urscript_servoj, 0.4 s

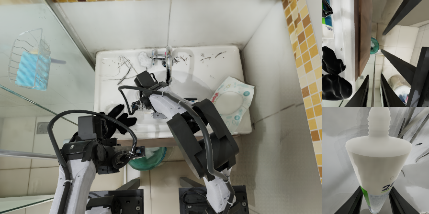R joints 29 126 73 -36 15 -61, 350 -24 -47, 15 -20 -97, 99 2 15, 48. L joints 5 71 33 -53 16 90, 165 140 44, 1 -26 -97, -100 -9 1, 22. Camera 136 12 769, 26 -2 -97, -4 -100 1
servoj([0.5084, 2.1912, 1.2771, -0.6305, 0.2668, -1.0645]) # right
rq_move(120) # right
servoj([0.0795, 1.2322, 0.5778, -0.9311, 0.2709, 1.5723]) # left
rq_move(193) # left

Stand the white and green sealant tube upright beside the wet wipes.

servoj([0.5084, 2.1320, 1.2951, -0.7067, 0.2668, -1.0648]) # right
rq_move(142) # right
